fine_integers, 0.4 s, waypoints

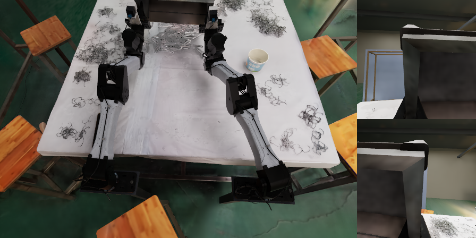R 708 -85 225, 87 6 49, 4 -100 4, 11. L 719 227 235, 86 -7 51, -7 -100 -3, 11. Camera -83 -5 728, 45 5 -89, 6 -100 -3
70765,-8458,22502,-15734,-921,-26981,1056,71947,22653,23499,15280,-888,26911,1065

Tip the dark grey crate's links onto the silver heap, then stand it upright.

71831,-8199,25803,-17130,-1049,-26277,0,73526,23250,25414,16934,-950,25740,0
